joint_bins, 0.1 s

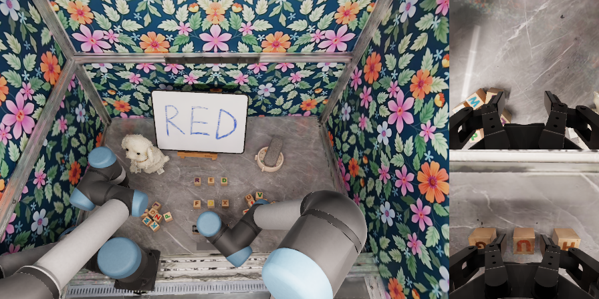R joints -130 -80 146 -164 -99 226, 158 39 36, 21 2 -98, -7 100 0, 46. L joints -193 -115 150 -125 -90 -125, 265 386 112, 0 0 -100, 92 38 0, 53. Camera -152 -16 1115, 55 1 -84, 5 -100 2

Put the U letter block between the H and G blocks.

126 113 125 147 129 126 137 128 128 128 128 128 128 160
